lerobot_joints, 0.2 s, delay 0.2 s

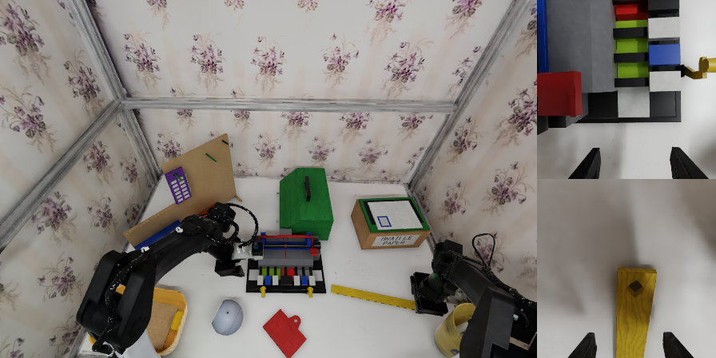R joints -25 93 52 -48 1 73, 240 -415 31, 2 0 -100, -99 12 -2, 47. L joints -19 101 68 -47 24 67, 309 123 77, 2 -44 -90, -100 -2 -1, 53. Camera -55 17 851, 69 4 -72, 5 -100 -1
{"right_j1.pos": -25.3, "right_j2.pos": 93.1, "right_j3.pos": 51.8, "right_j4.pos": -47.9, "right_j5.pos": 0.6, "right_j6.pos": 72.8, "right_grip.pos": 51, "left_j1.pos": -19.0, "left_j2.pos": 101.2, "left_j3.pos": 68.4, "left_j4.pos": -46.8, "left_j5.pos": 24.2, "left_j6.pos": 67.0, "left_grip.pos": 59}

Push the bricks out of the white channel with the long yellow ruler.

{"right_j1.pos": -25.3, "right_j2.pos": 95.0, "right_j3.pos": 49.0, "right_j4.pos": -44.1, "right_j5.pos": 0.6, "right_j6.pos": 72.7, "right_grip.pos": 52, "left_j1.pos": -19.0, "left_j2.pos": 101.2, "left_j3.pos": 68.4, "left_j4.pos": -46.8, "left_j5.pos": 24.2, "left_j6.pos": 67.0, "left_grip.pos": 59}
